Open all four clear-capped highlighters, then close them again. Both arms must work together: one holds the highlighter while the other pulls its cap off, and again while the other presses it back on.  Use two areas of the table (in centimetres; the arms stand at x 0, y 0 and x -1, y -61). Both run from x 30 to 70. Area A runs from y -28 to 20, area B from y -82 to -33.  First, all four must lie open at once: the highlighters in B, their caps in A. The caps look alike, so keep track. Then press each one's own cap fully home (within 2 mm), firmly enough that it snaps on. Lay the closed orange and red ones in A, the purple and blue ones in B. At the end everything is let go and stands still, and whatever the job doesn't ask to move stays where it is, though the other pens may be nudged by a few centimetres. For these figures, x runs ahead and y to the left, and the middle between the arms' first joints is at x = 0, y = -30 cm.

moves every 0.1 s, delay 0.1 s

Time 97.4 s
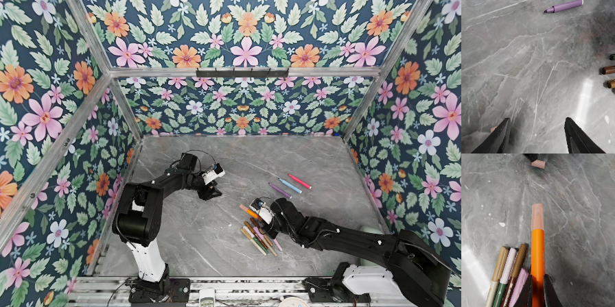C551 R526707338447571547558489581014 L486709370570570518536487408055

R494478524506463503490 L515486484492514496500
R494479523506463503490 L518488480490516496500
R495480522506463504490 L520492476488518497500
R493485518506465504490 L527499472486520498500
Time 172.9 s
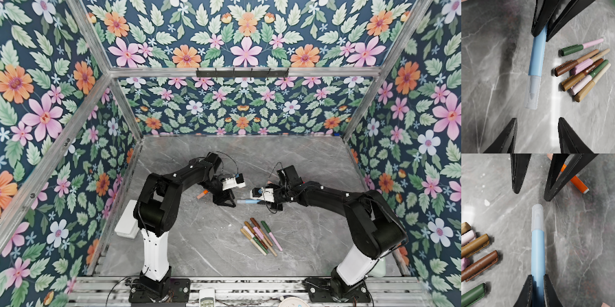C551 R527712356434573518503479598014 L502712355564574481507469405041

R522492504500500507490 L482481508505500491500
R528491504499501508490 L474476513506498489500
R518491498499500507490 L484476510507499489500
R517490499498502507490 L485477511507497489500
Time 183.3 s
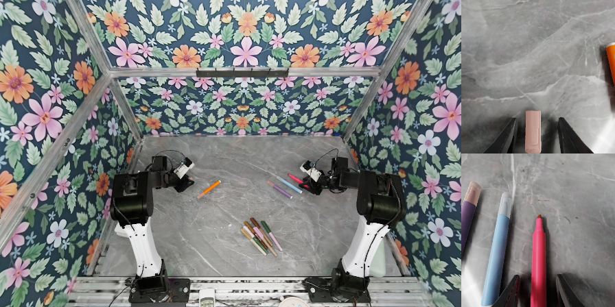C551 R583725387443570543563504578042 L450725392554570547568496427041

L495502501500499503500
L495502501500499503500
L495502502500498503500
L495502501500498503500
L495502502500498503500
L496502501500499503500
L496502502500499503500
L495502501500499503500
L495502502500498503500
L496502501500498503500
L496502502500498503500
L495502501500499503500
R501500501499501499460 L495502501500499503460
R501500500499501499460 L496502502500499503460
R499500499499500500481 L496502502500498503480
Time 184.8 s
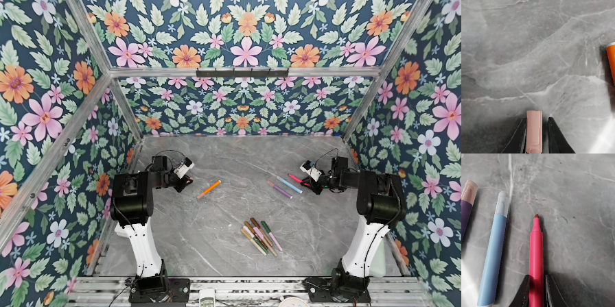C551 R584725388444570544563502578017 L450725392553570547568496427017

R498500498499500501487 L496502501500498503487
R498500498499500501487 L496502501500499503487
R498500498499500501487 L495502501500499503487
R499482500501500500490 L495484503503499503490
R499465502504500500490 L495466505505498503490
R498453500503500500490 L497454503504499503490
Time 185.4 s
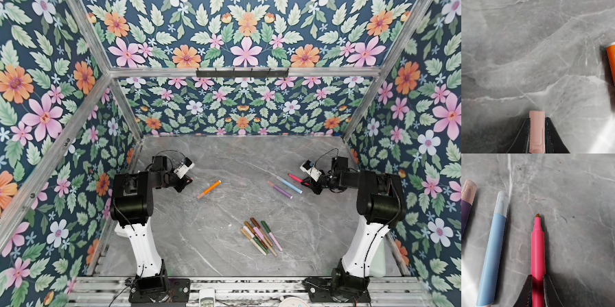C551 R584725388444571543563502577014 L450725392553571547568496427014

R495441499504499500490 L498443503504500503490
R485441496506495501490 L508446498503504501490
R474449490506491501490 L517455490500507499490
R463464480504487501490 L529470479496512498490
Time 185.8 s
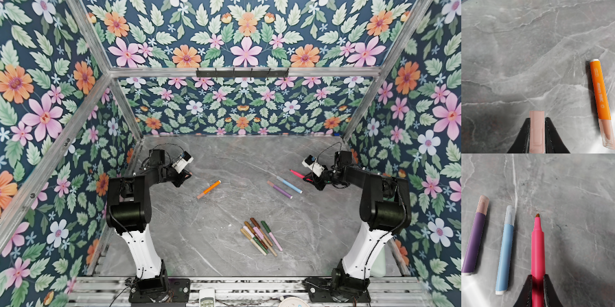C551 R583715387445571544563501578014 L451713392554570547568498426014

R457474476504485501490 L535478474495515496490
R455477474506484502490 L538478473496517495490
R455478472507484502490 L538475473498517495490
R469480480507488502490 L526474483501512496490
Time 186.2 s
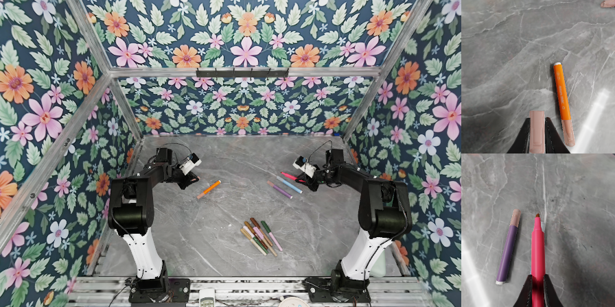C551 R571710381441572536552499585014 L462712384562571533557488418014

R469477481508487503490 L527471484502512496490
R466477480509486503490 L529471483501513495490
R472479483508489504490 L523474487502511496490
R466477481509487504490 L528473483501513496490
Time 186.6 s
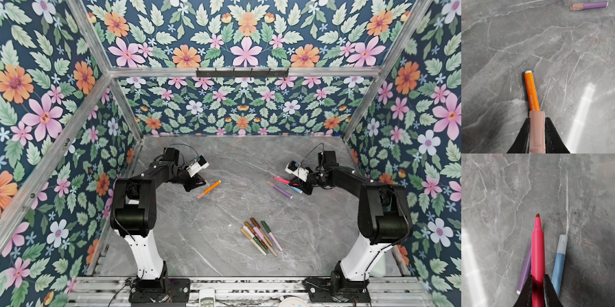C551 R562709376438572532542496591014 L471709378569569522546483413014

R464476481510486505490 L530474480500514496490
R471477484509488505490 L523474485501511496490
R466475482510486505490 L527475482501512496490
R463475481510486506490 L529476479499513495490
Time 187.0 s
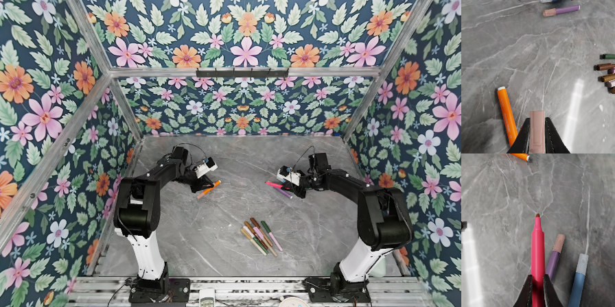C551 R553707371435571527532493595014 L480707373573568511534479408014

R470477484509488506490 L522477485500510496490
R465476481509486506490 L527476482500512496490
R464476481510486506490 L529479479498513496490
R471477484509488506490 L522481483498510497490
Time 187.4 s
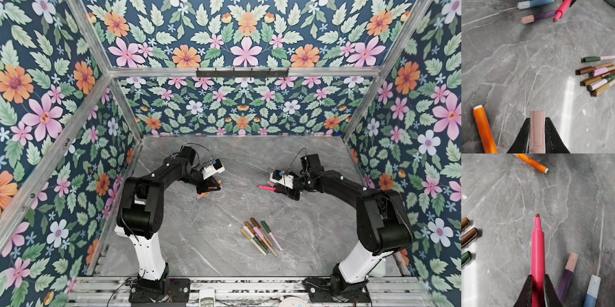C551 R544706366432570523522489597014 L488704368575566502523476406014

R467479480509487506490 L527485480497512497490
R468481482509487506490 L525491479496512498490
R472483484508489506490 L522494482496510498490
R475489486508490505490 L518502483497509500490
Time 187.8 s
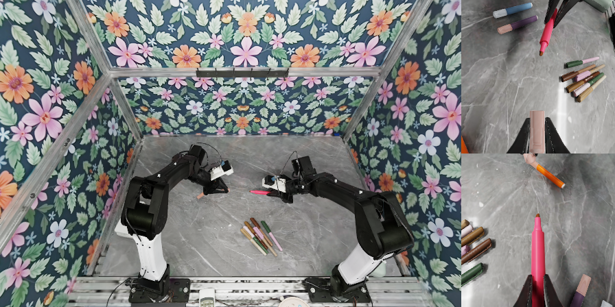C551 R535705361430569517511486598014 L496701362576564491512473404014

R481493490508492504490 L513506487498507501490
R484496491507493503490 L510509490499506502490
R486497493507494503490 L508509491499505502490
R489498495506496502490 L506508494500504502490
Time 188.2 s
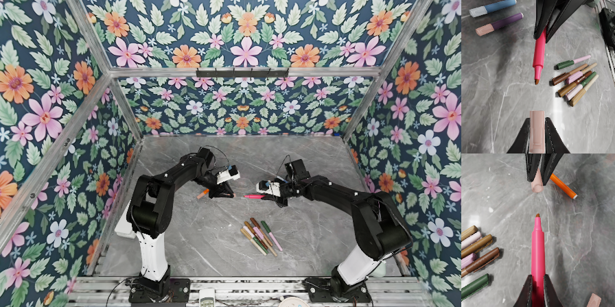C551 R530706358428568515504483598014 L501703358575564484505471404014

R492500496505497502490 L502508496501503502490
R493501497505497502490 L501509497501503503490
R494502498504498502490 L500511497501502504490
R494503498504498501490 L499513496501502504490
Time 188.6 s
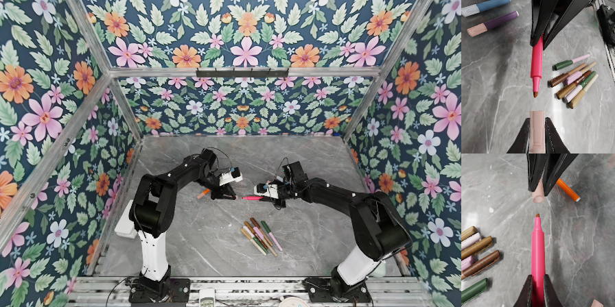C551 R528707357429568516502480598014 L503705357574564482502471404014

R494503497503498501490 L498513496502502505490
R495501498503498502490 L497512497501501504490
R496499498503498502490 L497509498501501504490
R496497498502498503490 L497507498500501503490
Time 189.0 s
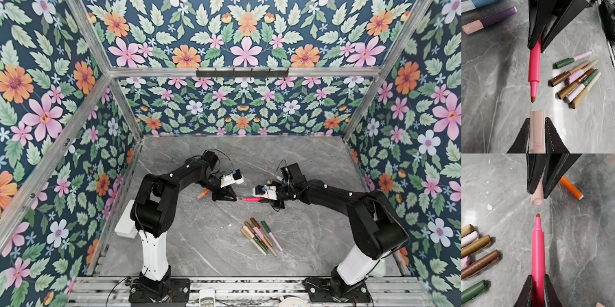C551 R528709357430569516502479598014 L504707356573565482502472404014

R496495498502498503490 L496506498500501503490
R496495497502498503490 L496506498500501503490
R496495497502498503490 L496505498500501503490
R496495497502498503490 L496505498500501503490
R496495497502498503490 L496504498500501503490
R496495497502498503490 L496504498500501503490
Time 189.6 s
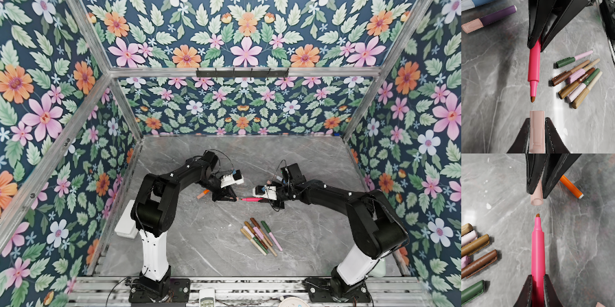C551 R528710357430569516502479598014 L504707356573566482501472404014

R496494497502498503490 L496504498500501503490
R497493498502498503490 L496504498500500503490
R497493499502498503490 L496504498500500503490
R497493499501498502490 L497504498
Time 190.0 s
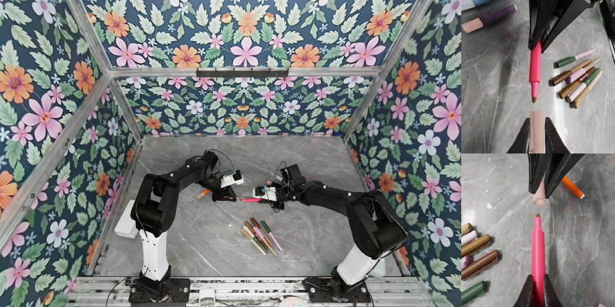C551 R528710357430569516501478598014 L504707356573566482501472404014

R497493498501498502490 L497503497
R497493498501498502490 L497503497
R498493498 L497503497
R498493498 L497503497
R498493498 L497503497
R498493499 L498502498
R498493498 L498501499
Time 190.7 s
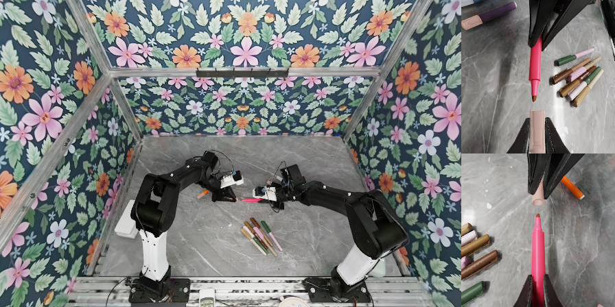C551 R528710357429569517501478597014 L503708356572567482502472404014

R498493498 L498501499
R498493499 L499501499
R498493499 L499501498
R498493498 L498501498
R498493499 L499501498
R498493499 L498501498
R498495499 L500503499
R498497499500499501490 L501505500
R498497499 L501505500
R498497499 L500505499
R498497499 L499503499
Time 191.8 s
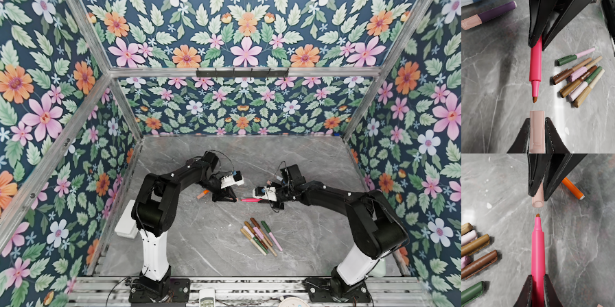C551 R528710357429569517501477597014 L504709356572567482501473404014

R498497499 L499503499
R498497499 L499503499
R498497499 L499503499
R499497499 L499502499
R499497499 L499503499
R499497500 L499502499
R499497500 L499502499
R499497500 L499502499
R499497500 L499502499
R499497500 L499502499
R499497500 L499502499
R499497500 L499502499
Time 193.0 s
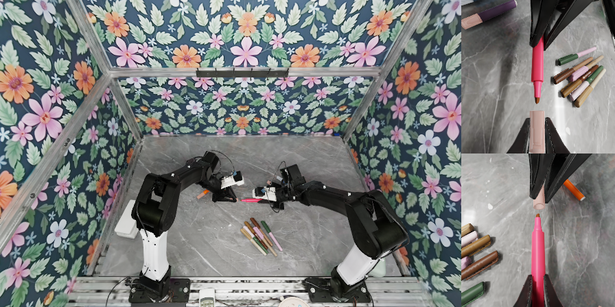C551 R527710357429569516500477597014 L504709356572567482502473404014

R500498500
R500498501
R500498501
R500498501
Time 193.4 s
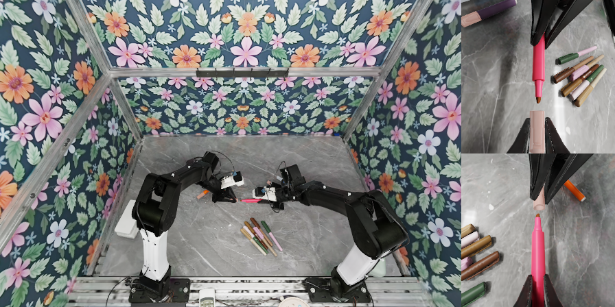C551 R527710356429569515500478598014 L503710356571568482502473404014

R500498501
R500498501
R500498501
R500498501
R500498502
R500498501
R499498502 L501500499
R499498502 L501501499
R497498502 L503500499
R495498502 L505500500
R493498502 L507499501
R493498503 L508499503
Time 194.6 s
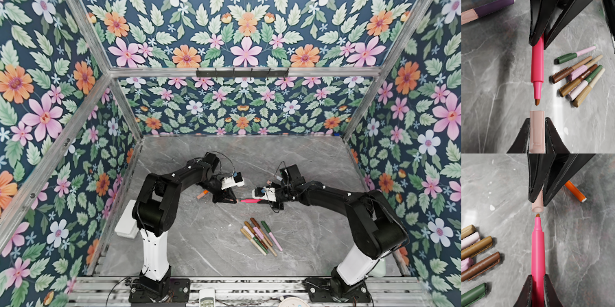C551 R527710356429568515499478597014 L504710355571568481502471404014

R493499503 L508499504
R493498505 L508499505
R492499506 L508498507
R492499506 L508498507503500499490
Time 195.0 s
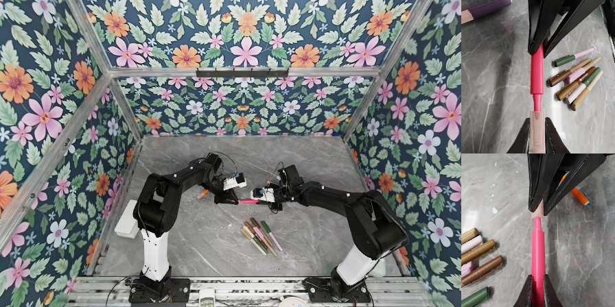C551 R525710355429569514498478598014 L506710354571568480502470405014

R487494505502500503490 L512495507504501496490
R483489505503498506490 L516491508505502493490
R478484504505495509490 L520486508506503491490
R474480503506493511490 L522483508507505489490
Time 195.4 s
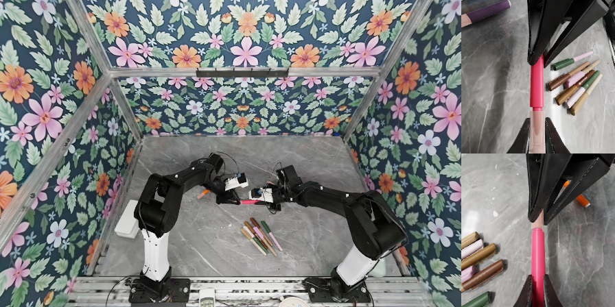C551 R524710355429569514498478598014 L507710354572567480501470405014

R469475502507491514490 L527479507508506486490
R464470500508489516490 L531475506509507483490
R459465498509487518490 L536471505510509481490
R454460495509484521490 L541466504511510478490
R455460496509485521490 L540467504511510478490
R456461496509485521490 L539467504510510479490
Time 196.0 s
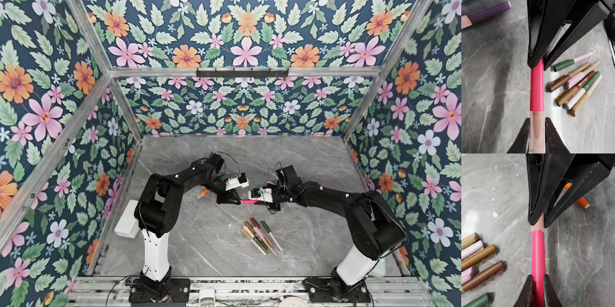C551 R523710355429569514498478598014 L508710354572567480501470405014

R456461496509485520490 L539467505510510478490
R456461496509485520490 L539467504510510479490
R464468499508488517490 L532473506509508482490
R472475502506492513490 L524479507508506486490
R479482504505495510490 L517485508507504490490
R486488506504497507490 L511490508505502493490
R486489506504497506490 L511491508505502494490
R492494507503499504490 L506494508504501496490
R496497507502501502490 L501497509504500498490
R499500508501502501490 L498500509503499500490
R501502508501503500490 L497501508
R504504508500503499490 L495502508502499502490
R506505509500504498490 L494504507502499503490
R508507508500505497490 L491505507501498504490
R509509508499505496490 L489506507501498505490
R512511508499506495490 L487508507501498506490
R512511508499506494490 L487508507501497506490
R512511508499506494490 L487508507501497506490
R512511508499506494490 L487508507501497506490
R512511508499506494490 L487508507501497506490
R512511508499506495490 L487508507501497506490
R512511508499506495490 L487508507501497506490
R511510507498506495490 L488508506500498506490
R511510507498506495490 L488507506500498505490
R511510506498505495490 L488507506500498505490
R511510506499505495490 L488506505500497505490
R511510506499505495490 L489506505500497505490
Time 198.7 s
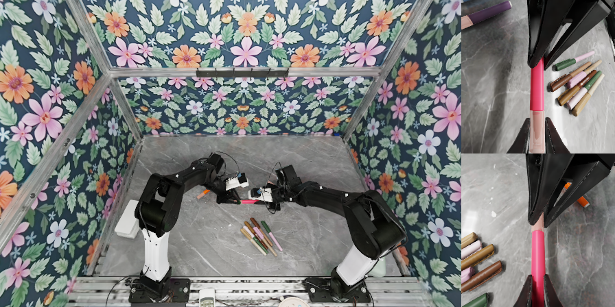C551 R523710355429569515499478598014 L508710354572567480501471404014

R511510506499505495490 L489506504500497505490
R511510506499505495529 L489506504499497505490
R511510505499505495529 L489506504499497505490
R511509505498505496523 L489506504499497505490
R501505500
R496503497 L506495499
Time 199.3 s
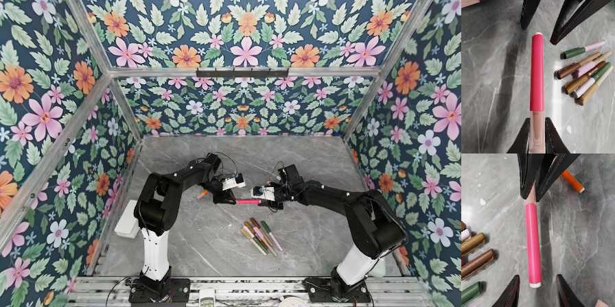C551 R528712358434573519504478597042 L503713356566573482507470405014

R494502496 L507494499501502496490
R499496496499497503500 L499492499502502494490
R505490495500496505500 L490490499503503491490
R514483495500498506500 L479489503505496490490
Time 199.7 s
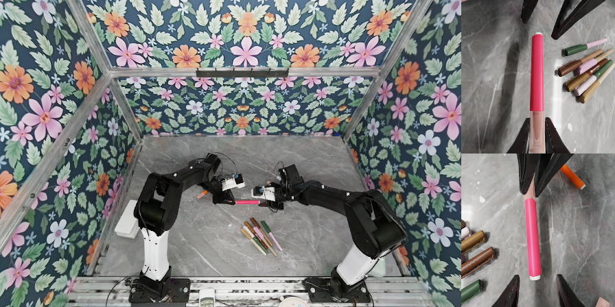C551 R529712358435574519505479598042 L501714356565574482508470405014

R519475494500499508500 L475484507509489489490
R521470491498503509500 L480477511513484489490
R522473488495506509500 L488470519517481489490
R521480485491509508500 L492469526519480491490
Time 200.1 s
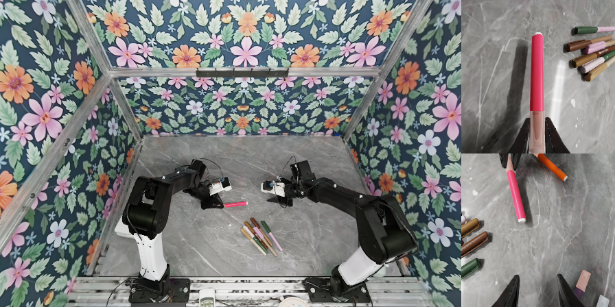C551 R539706361435572525513478597042 L489717354567573492521471407014

R520485484489512508500 L491475528518478494490
R518488484488513508500 L488479528517477496490
R518488486488514508500 L487480529517476497490
R518489488488515509500 L487484531518476498490
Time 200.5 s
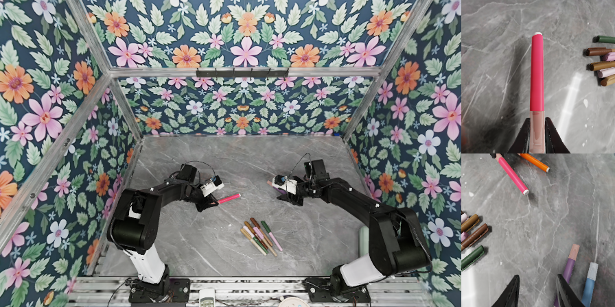C551 R549701360437572530529485595042 L483716357566574514542480411014

R518490488488516509500 L487487532519476499490
R514496488490513509500 L493494529517482499490
R508499489492509508500 L499496527516488499490
R503503490494506507500 L505494526515493498490
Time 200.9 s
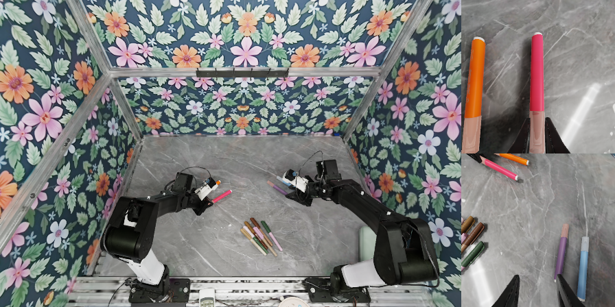C551 R557699360441572536546494588042 L477721360556576533561488422014

R499502491495504507500 L508495522514497498490
R497500491497503507500 L509496517512499497490
R494500493499501506500 L512494514511501497490
R492501494500499506500 L513495511509502497490
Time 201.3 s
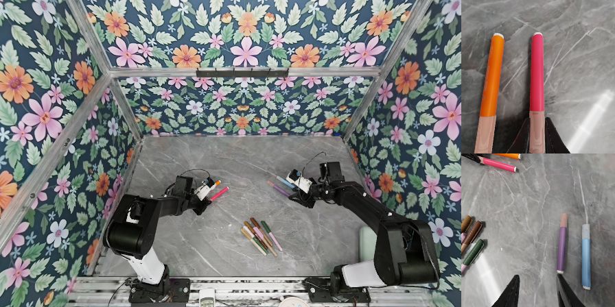C551 R560701359442573536553500585042 L475724363552575541567495426014

R491502496501498505500 L513497509507502497490
R491503496502497505500 L512499507506502498490
R491505497501497505500 L511501505505502498490
R491504497501497505500 L510501503504502498490
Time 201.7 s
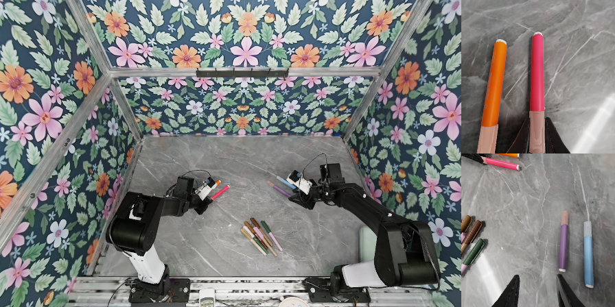C551 R560702358442573536554501584042 L476725365553573544567498425014

R491502497501497505500 L509500501503502498490
R491502497501497505500 L508499499502502499490
R491502496500497505500 L508499499
R491502496500497505500 L508499499
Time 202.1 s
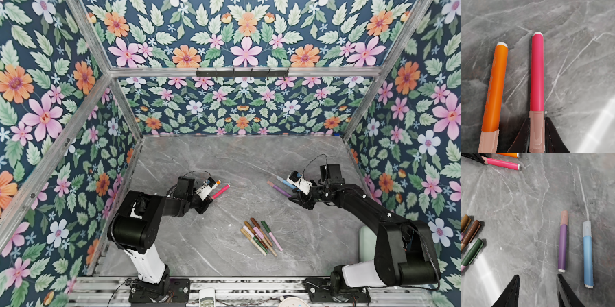C551 R561702358442573537554500584042 L476725366553572546566499425014

R491502496500497505500 L508499499
R491502496500497505500 L508498499
R490502495500497505500 L508498499
R490502495500497505500 L507499498
R490502495500497505500 L507499498
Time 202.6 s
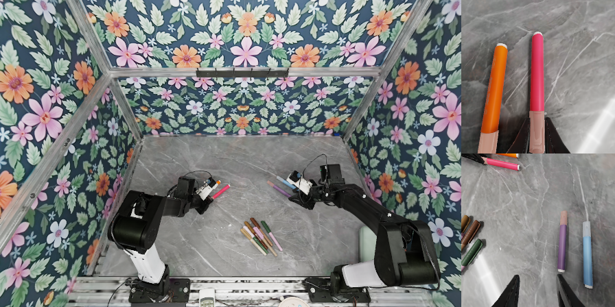C551 R561703358442573537554500584042 L476725366552572546566499425014

R491501496500497505500 L507499498
R490501496500497505500 L507499498
R490501496500497505500 L507498498
R490501496500497505500 L507499498
R490501496500497505500 L506499499
R490501496500496505500 L505499499
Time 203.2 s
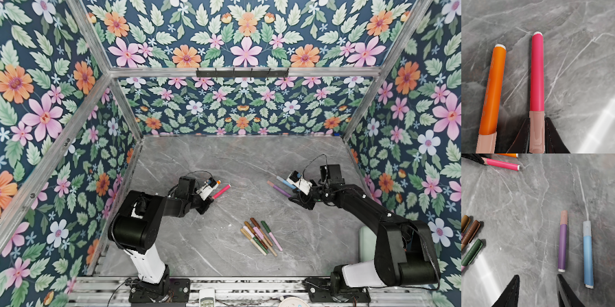C551 R561703358442573537555501584042 L477725366552572546566500425014

R492501496500497504500 L505498499
R494500497500498503500 L505498499
R495500497500498503500 L505498498
R495500498500498502500 L505498499
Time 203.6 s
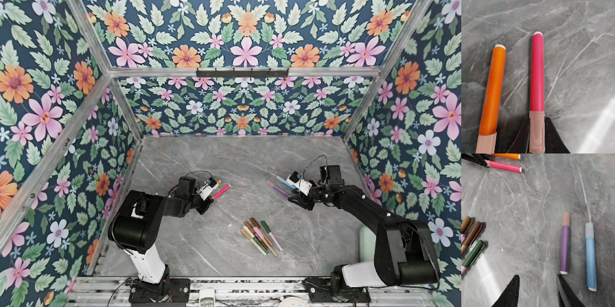C551 R560703358441572537554502584042 L477725366552572546566500425014

R495500498500498502500 L505498498
R495500498 L505498499
R495500498 L504498499
R495500498 L505498499
R495500498 L505498499
R495500498 L504498499
R495500498 L505498499501501498540
R496500498 L505498499501501498540
R497501498 L505498499501502498537
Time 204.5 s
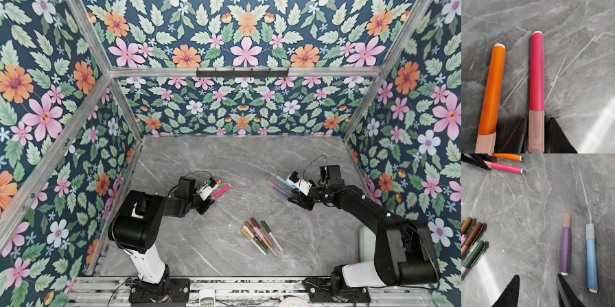C551 R559703358440571537553502585042 L477726366552572546566499425037

R498501498 L504496501501501498509
R499501499 L504496501
L504496501
L504496501
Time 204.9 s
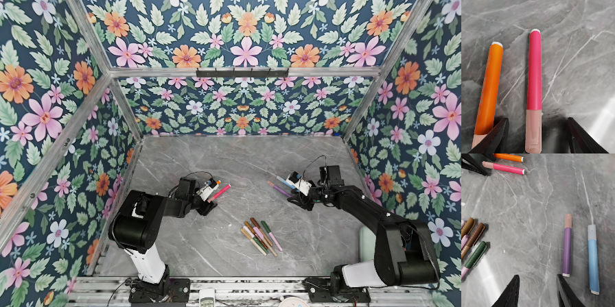C551 R559703358439571536553502585042 L477726366552572546566499425059

L504496501
L504480503504501498500
L505465505506501497500
L503453503505501497500
L503444505506501497500
L497446501505502498500
L491452495503502498500
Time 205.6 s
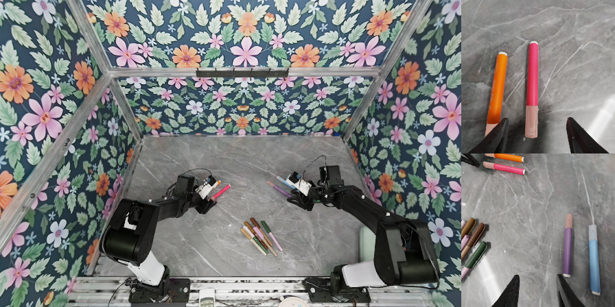C551 R559703358439571536553503585042 L477717365553571546566499425059

L483463485500502499500
L479470483
L484476488501503499500
L488483488502504498500
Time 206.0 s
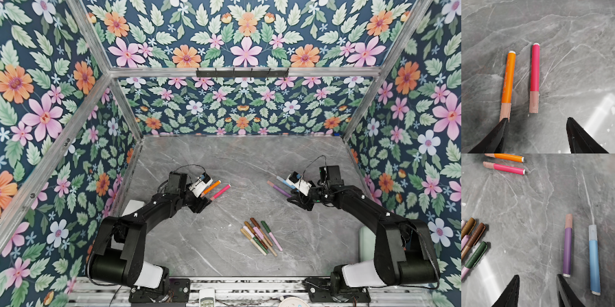C551 R559703358439570536553503585042 L471709360551573546568498427059

L490488488503504498500
L490488489504504498500
L492488491505504498500
L496487495505504497500
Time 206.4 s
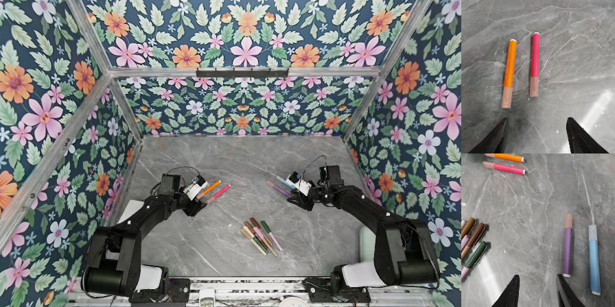C551 R559703358439571536553503585042 L467709356551574544568497427059

L499491498505504497500
L501494500505504497500
L502496501506503498500
L502496504506503498500
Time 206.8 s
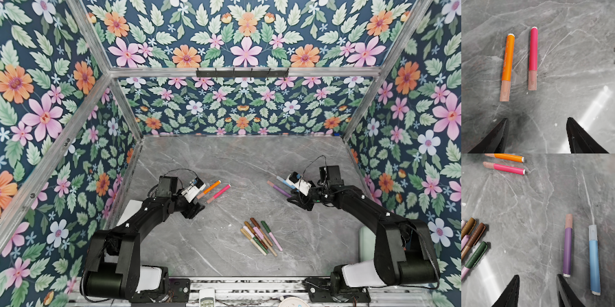C551 R559703358439570536553503585042 L466710354552574543567496426059

L502495506507503498500
L502492509508503497500
L502491508507503497500
L502490508507503497500
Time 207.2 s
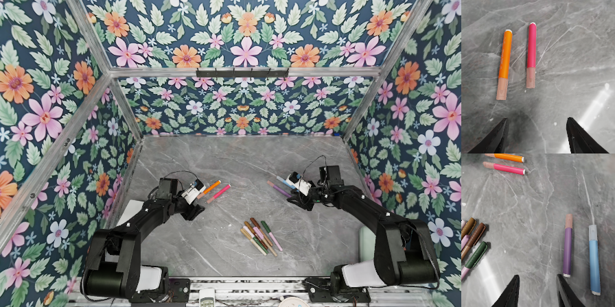C551 R559703358439570536553503585042 L466711353552574542567496426059

L502489508507502498500
L502489507506502498500
L502490507506502498500
L502490506506502498500
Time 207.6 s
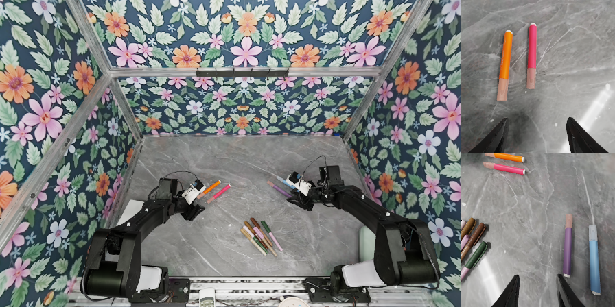C551 R559703358439570536553503585042 L466712354552574543567496425059

L502490506506502498500
L502490506506502498500
L502489507506502498500
L502489507506502498500
L502490506505502498500
L502490506505502498500
L502490505505502498500
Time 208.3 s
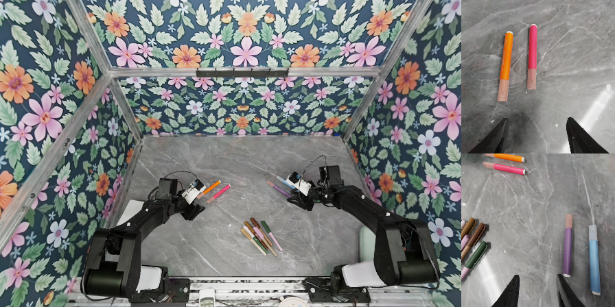C551 R559703358439570536553503585042 L466711354552573543567497425059

L502490505505502498500
L502490505505502498500
L502490505505502498500
L502490505505502498500
L501491505504502498500
L501493504504501499500
L501494503503501499500
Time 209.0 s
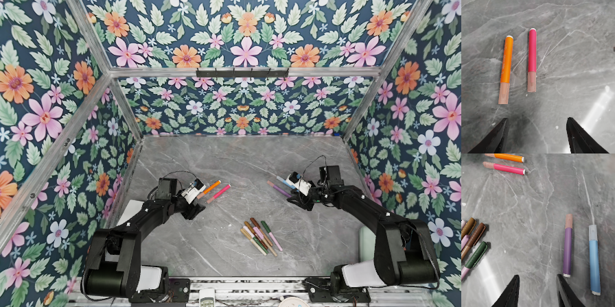C551 R559703358439570536553503585042 L466710355554572544566497425059

L501495503
L500496502
L500496502
L500496501
